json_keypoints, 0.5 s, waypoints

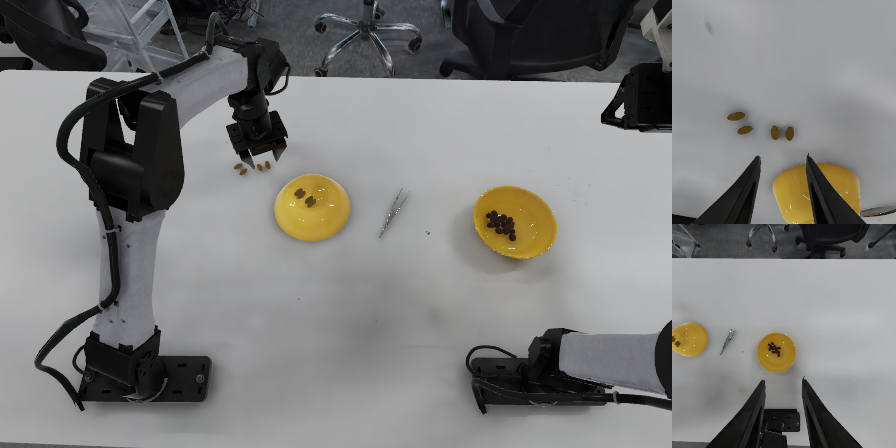R 277 -354 322, 47 1 -88, 0 -100 -1, 34. L 417 156 41, -1 0 -100, 41 -91 0, 43. Camera -81 2 715, 46 1 -89, 1 -100 -1
{"right": {"points": [220.4, -354.6, 427.6, 277.0, -326.4, 322.0, 276.8, -380.9, 321.5]}, "left": {"points": [418.6, 156.5, 161.0, 429.9, 127.5, 40.9, 404.1, 185.4, 41.2]}}

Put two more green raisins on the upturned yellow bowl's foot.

{"right": {"points": [221.4, -354.6, 428.1, 277.3, -325.5, 322.3, 277.5, -381.1, 321.7]}, "left": {"points": [426.3, 162.2, 153.2, 440.6, 133.5, 33.2, 413.2, 191.5, 33.2]}}
